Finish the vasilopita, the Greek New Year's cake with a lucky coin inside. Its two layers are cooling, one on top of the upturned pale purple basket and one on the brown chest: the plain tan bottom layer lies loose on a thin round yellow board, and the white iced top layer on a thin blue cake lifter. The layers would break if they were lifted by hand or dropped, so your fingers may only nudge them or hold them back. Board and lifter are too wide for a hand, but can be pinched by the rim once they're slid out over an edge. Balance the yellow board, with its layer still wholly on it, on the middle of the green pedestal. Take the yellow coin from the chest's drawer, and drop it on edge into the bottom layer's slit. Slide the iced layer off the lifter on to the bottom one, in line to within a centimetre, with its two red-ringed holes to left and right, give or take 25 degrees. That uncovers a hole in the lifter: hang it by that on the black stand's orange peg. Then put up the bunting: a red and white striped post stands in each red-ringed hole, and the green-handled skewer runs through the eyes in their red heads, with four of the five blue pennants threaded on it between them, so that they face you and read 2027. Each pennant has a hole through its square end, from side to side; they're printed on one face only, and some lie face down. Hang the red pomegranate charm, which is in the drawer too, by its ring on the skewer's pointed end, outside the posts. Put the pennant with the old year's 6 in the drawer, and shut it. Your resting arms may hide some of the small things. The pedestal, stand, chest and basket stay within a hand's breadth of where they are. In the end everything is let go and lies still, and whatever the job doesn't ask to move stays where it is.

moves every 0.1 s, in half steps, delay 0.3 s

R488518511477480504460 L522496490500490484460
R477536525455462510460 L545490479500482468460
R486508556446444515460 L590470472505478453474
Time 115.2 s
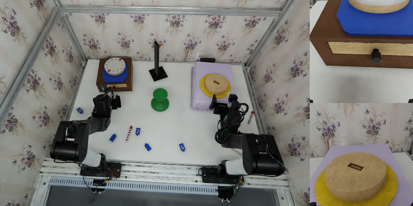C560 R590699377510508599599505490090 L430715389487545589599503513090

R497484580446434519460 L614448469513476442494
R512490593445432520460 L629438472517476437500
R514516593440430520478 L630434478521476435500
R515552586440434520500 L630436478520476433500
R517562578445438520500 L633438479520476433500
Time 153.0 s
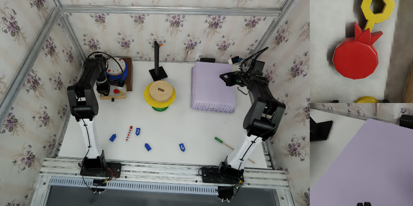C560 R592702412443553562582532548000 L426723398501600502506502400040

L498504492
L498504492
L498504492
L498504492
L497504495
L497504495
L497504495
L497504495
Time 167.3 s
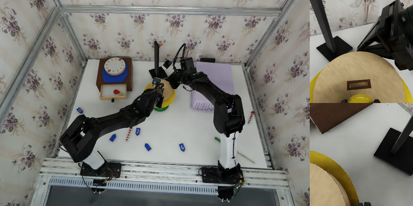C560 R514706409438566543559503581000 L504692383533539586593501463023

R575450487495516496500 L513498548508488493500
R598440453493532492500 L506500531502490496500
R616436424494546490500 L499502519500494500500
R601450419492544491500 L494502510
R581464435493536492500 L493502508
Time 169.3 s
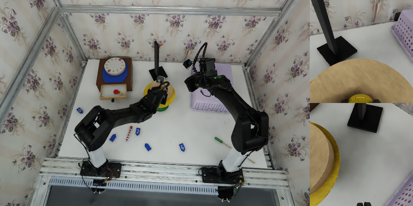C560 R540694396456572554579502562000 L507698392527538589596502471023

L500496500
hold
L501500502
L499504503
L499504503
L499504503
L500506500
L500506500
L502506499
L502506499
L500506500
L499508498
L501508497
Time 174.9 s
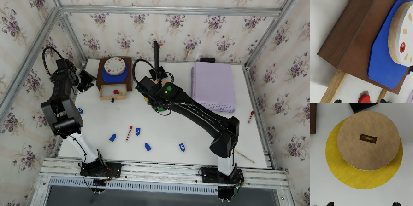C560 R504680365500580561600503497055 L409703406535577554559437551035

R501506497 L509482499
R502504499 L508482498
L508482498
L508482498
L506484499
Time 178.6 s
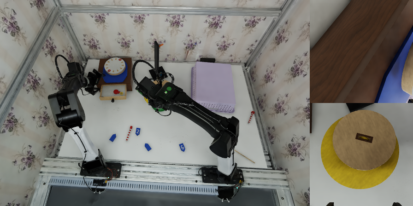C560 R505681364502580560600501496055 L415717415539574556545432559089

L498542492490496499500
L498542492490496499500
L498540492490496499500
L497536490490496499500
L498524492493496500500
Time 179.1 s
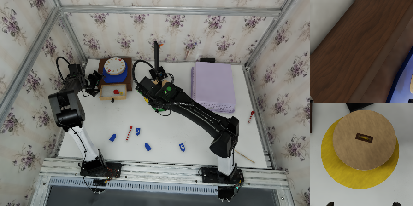C560 R505681364502580560600501496055 L416720414539574555544433559089

L498520492493496500500
L499520491493498500500
L499518491493498500500
L499518491494498501500
L498518489494498501500
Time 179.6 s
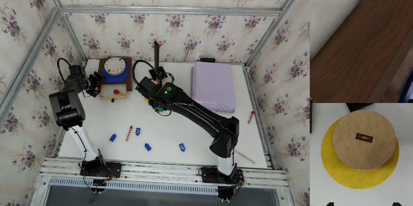C560 R505681364502580560600501496055 L416722414539574555543433560089

L498518489494498501500
L498516489492498502500
L498516489491498501500
L498516488491498501500
L496516489491498501500
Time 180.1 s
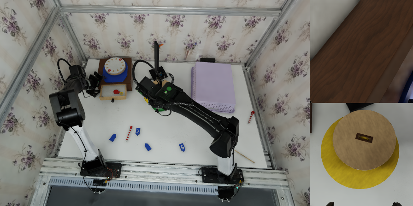C560 R505681364502580560600501496055 L416722414539573555543432559090

L497514490492498502500
L497514490492498502500
L498514492492498502500
L497514490492498502500
L497514490494498501500
L497514490492498502500
L497514490492498502500
L497514490492498502500
L497514490492498502500
L497514490494498501500
L491514484494500501500
L485514478494500501500
L481514471494500501500
L474514467492500502500
L467514459492500502500
L462514455490500503500
L460514449489498504500
L460512449489498504500
L459512448487496505500
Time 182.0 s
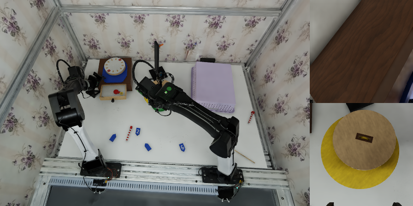C560 R505681364502580560600501496055 L414722413541571556543430557091

L460512447487498505500
L459512445487496505500
L461512444487496505500
L459512445485496506500
L460512447485496506500
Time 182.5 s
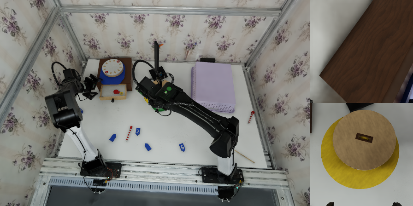C560 R505681364502580560600501496055 L410722410542571557543429556091

L468512452484496504500
L476514454484494504500
L482496457481494504500
L485480458481494504500
L485466462484496504500
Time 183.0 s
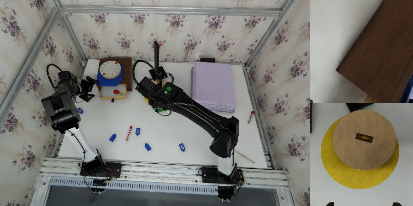C560 R505681364502580560600501496055 L406722407542571557542429557091

L487452469487496505500
L486448471492500507500
L486444476499502505500
L472426468506504503500
L460408463513504502500
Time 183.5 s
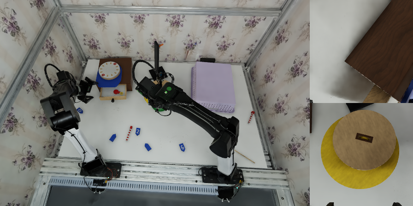C560 R505681364502580560600501496055 L405722403541576551541435564091

L468382461529502497500
L488346475550502494500
L517308477575502487500
L533290474591500478500
L529302486600498473500
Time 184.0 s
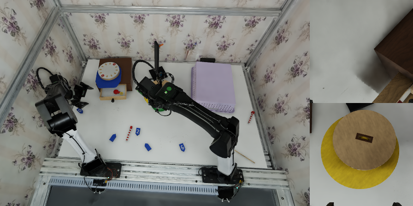C560 R505681364502580560600501496055 L399721392540580545537441572091

L521316500601498475500
L511346524592500480500
L505366534583502487500
L503376542575504494500
L501378541569506500500
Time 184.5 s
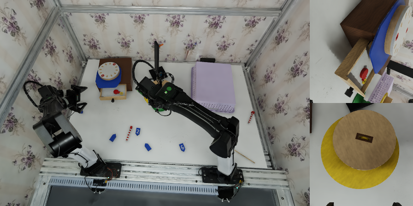C560 R505681364502580560600501496055 L402703382543555571518417553091

L499382542566508503500
L501390541563510505500
L505416541553512504500
L509432541546514504500
L514432529539516508500
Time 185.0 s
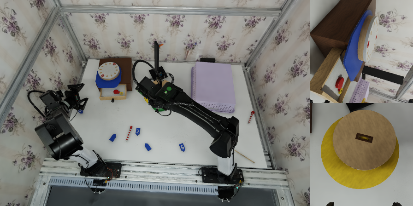C560 R505681364502580560600501496055 L400700387541533585504406534091

L518430515534518511500
L516422504533518513500
L517422502531518514500
L517424502531518514500
L517424502530518513500
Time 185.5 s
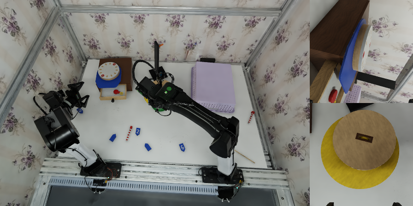C560 R505681364502580560600501496055 L399702392540526588498404529091

L517424502530518513500
L519426501529518514500
L516432500527516515500
L513438502523514512500
L508446502520510511500
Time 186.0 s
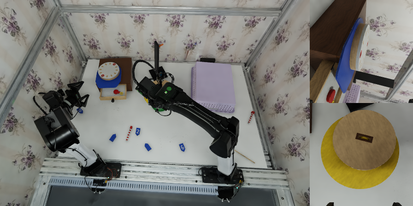C560 R505681364502580560600501496055 L400701393542523588499403526091

L504462502515506510500
L503484501507502505500
hold
L498504501
L498506501
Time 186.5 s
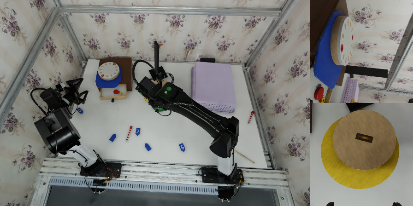C560 R505681364502580560600501496055 L401692393546516587505401515091

L498506501
L498506501
L498506501
L498506501
L498506501
L498506501
L498506501
L503532501484500504500
L506558503468502509500
L510566510460506514500
L510568513457506518500
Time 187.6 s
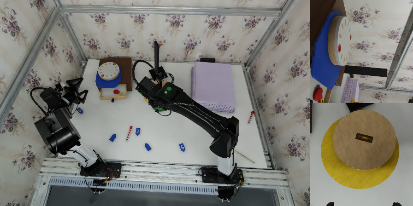C560 R505681364502580560600501496055 L401692393546516588506401515091

L510580510452508521500
L511596507443508521500
L513604511436510525500
L513606515430512531500
L512592525439512530500
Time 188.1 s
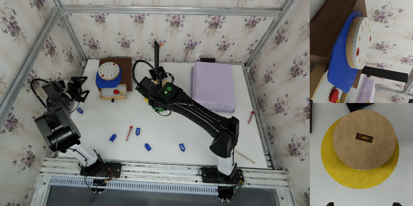C560 R505681364502580560600501496055 L403700398545540580520408535091

L511580531449510527500
L506570522466506517500
L504564519482502508500
L503566505489500502500
L504564502493500500500
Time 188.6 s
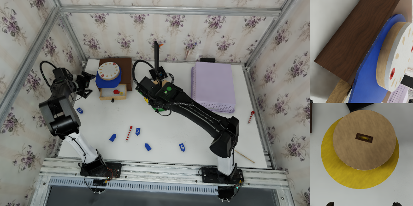C560 R505681364502580560600501496055 L406710408541566563538425554091

L502558499495500499500
L502556492494500497500
L502556487491500496500
L502556483491500496500
L500548484491500496500
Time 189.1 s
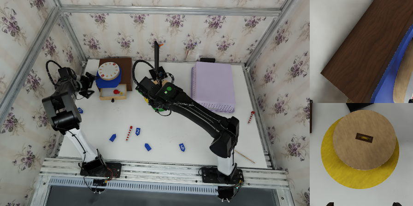C560 R505681364502580560600501496055 L407718410539570560541428556091

L502542483491500496500
L501534486493500495500
L502532487493500495500
L504532486493500495500
L504530486493500495500
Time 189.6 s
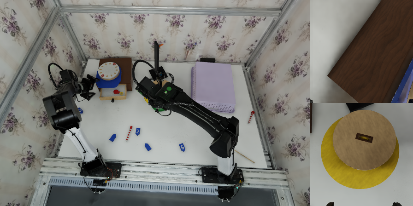C560 R505681364502580560600501496055 L407721410540570559541429557091

L502528487494500497500
L503522489494500497500
L502522487492500498500
L502522487492500498500
L502520487491500501500
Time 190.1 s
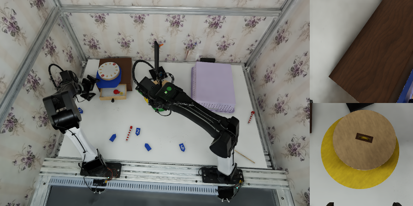C560 R505681364502580560600501496055 L407722410541569559541428556091

L502518487491500501500
L502518487491500501500
L501518490491498501500
L501516490491498501500
L500516488491498501500
L498516489491498501500
L498516489491498501500
L498516489493498500500
L498516489493498500500
L499516491491498501500
L501516490491498501500
L501516490493498500500
L499516491493498500500
L494516485491500501500
L490516478493500500500
L485516474491502501500
L479516468490500499500
L473516465490498499500
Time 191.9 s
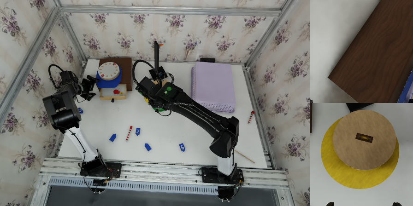C560 R505681364502580560600501496056 L407722410542568560541427555091

L470516464490496499500
L466516464489496502500
L463516464489494502500
L461514465489494502500
L458514467490492503500
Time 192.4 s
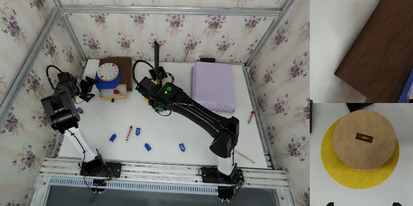C560 R505681364502580560600501496056 L405723407544567559541426553091

L464514470489492504500
L472516475486490503500
L477500476486490503500
L479484475483490503500
L478468478486488503500
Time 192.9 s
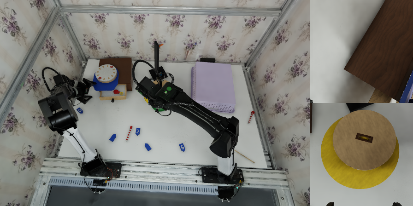C560 R505681364502580560600501496055 L402723404546567559541425552091

L477452483490488503500
L474442492499486505500
L472432500506482506500
L472410495520474502500
L475386489531468498500
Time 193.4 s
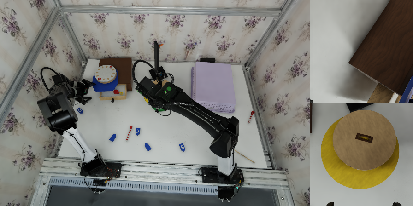C560 R505681364502580560600501496056 L402722402546570554539429559091

L479368491548472491500
L485350511565482488500
L490342531576490489500
L497338539581498488500
L497338539581500488500
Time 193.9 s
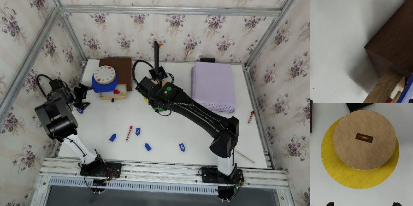C560 R505681364502580560600501496056 L400720392540571558527430566091

L498338536580502491500
L499338531577504493500
L502336527576504496500
L501336522575506498500
L503338517573506499500
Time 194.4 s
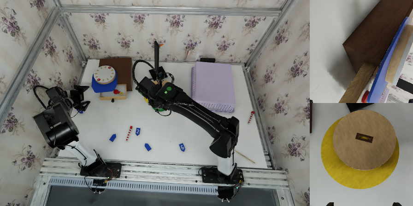C560 R505681364502580560600501496056 L400713391540550577510414550091

L504346511568508502500
L507354508564508503500
L508370507553510509500
L507384505544512512500
L506388506540514514500
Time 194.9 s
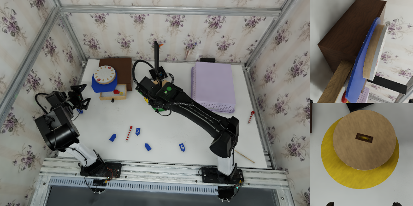C560 R505681364502580560600501496056 L400708392539533586500407536091

L506392506538514515500
L506392506538514515500
L506394506537514516500
L506394506537512516500
L506396506537512516500
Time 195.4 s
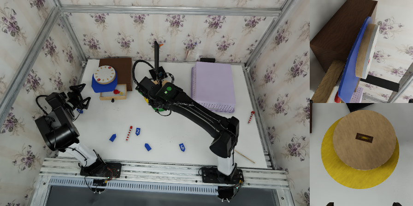C560 R505681364502580560600501496056 L400706392539528588497405532091

L506402506535512517500
L504420507530510515500
L502446508520508511500
L500470504513504506500
L499488503506502503500
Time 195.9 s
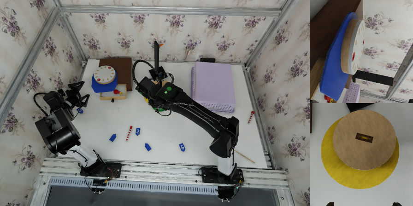C560 R505681364502580560600501496056 L401698392541522589501403523091

hold
hold
L498504501
L498506501
L498506501
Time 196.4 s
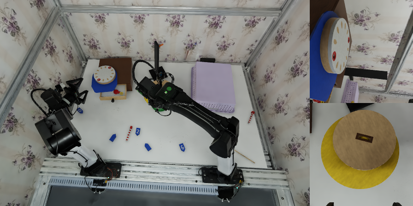C560 R505681364502580560600501496056 L401692392543516589505401515091

L498506501
L498504501
L498504501
L498504501
L498504501
L498506504503498501495
L497510506508496502495
L497518506508496502490
L500530504506496499490
L504536502502498496490
L505534501502498496490
L505532501503498498490
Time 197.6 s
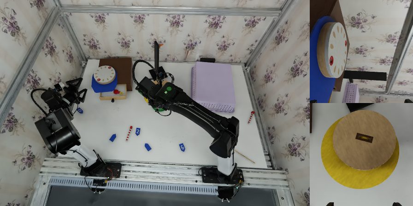C560 R505681364502580560600501496056 L400692393542513590507401511080

L505530501503498498490
L505530501503500498490
L506530503502500496490
L508532502502500496490
L510534501502500496490
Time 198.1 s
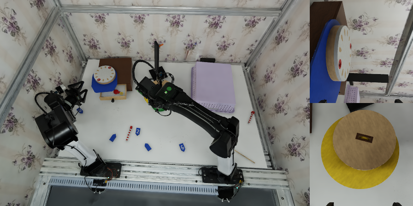C560 R505681364502580560600501496056 L399697394540510591506401508059

L510534501502500496490
L512532500503500498490
L512532500503500498490
L512530500503498498494
L510532501503498498500
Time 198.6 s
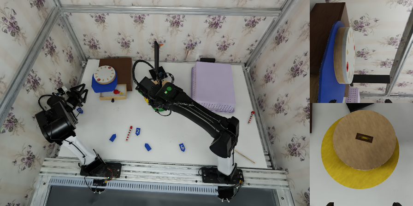C560 R505681364502580560600501496056 L399701395540507591505400506041

L510532501502498496500
L510532501504498495500
L510530501
L510534501505498497500
L509538504
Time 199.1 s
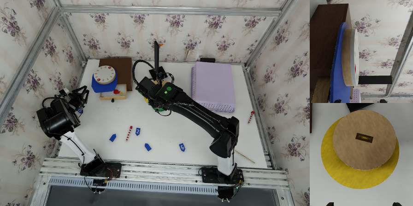C560 R505681364502580560600501496056 L399705395539504592504400503035

L511540512501498495500
L514536520499496494500
L517522534
L519514542499496498500
L520508544499498498500
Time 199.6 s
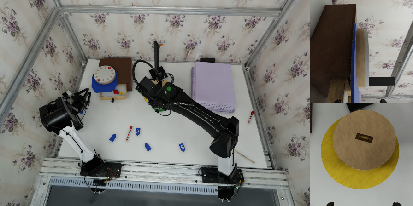C560 R505681364502580560600501496056 L400713397538502592501400502035

L520510539
L515516526495500496500
L510522513493500495500
L505524504493500495500
L503524501493500495500
